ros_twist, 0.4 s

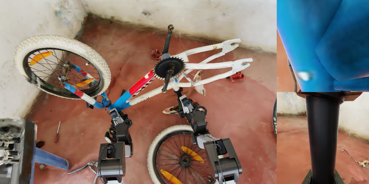R 547 -27 147, 89 45 -3, 45 -88 17, 26. L 477 319 106, 90 41 -15, 43 -89 14, 38. Camera -8 1 1117, 52 18 -84, 10 -98 -15

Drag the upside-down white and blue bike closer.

right_twist: {linear: {x: -0.014, y: -0.005, z: 0.000}, angular: {x: -0.01, y: 0.00, z: 0.01}}
right_gripper: {position: 0.000}
left_twist: {linear: {x: -0.018, y: -0.006, z: 0.000}, angular: {x: -0.01, y: 0.01, z: 0.01}}
left_gripper: {position: 0.000}
